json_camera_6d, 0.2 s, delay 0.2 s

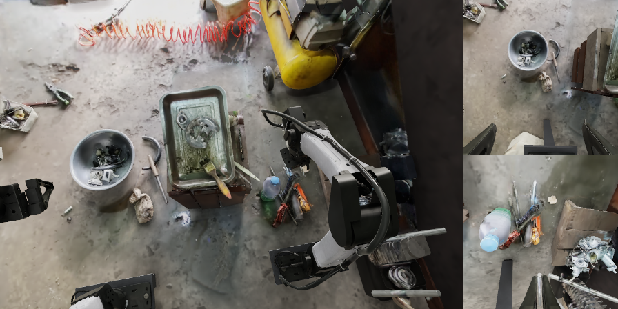R 225 21 845, 24 28 93, 92 -38 -12, 4. L -427 76 516, -9 -17 98, 98 -17 7, 92. Camera 1156, 0 -32 -95
{"right": {"position": [0.225, 0.021, 0.845], "rotation": [-0.317, -0.883, 0.345, 0.918, -0.378, -0.123], "gripper": 0.004}, "left": {"position": [-0.427, 0.076, 0.516], "rotation": [-0.151, -0.972, -0.180, 0.984, -0.165, 0.067], "gripper": 0.092}}

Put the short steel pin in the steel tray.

{"right": {"position": [0.139, -0.009, 0.797], "rotation": [-0.233, -0.940, 0.248, 0.962, -0.261, -0.083], "gripper": 0.000}, "left": {"position": [-0.427, 0.076, 0.516], "rotation": [-0.151, -0.972, -0.181, 0.984, -0.166, 0.066], "gripper": 0.092}}
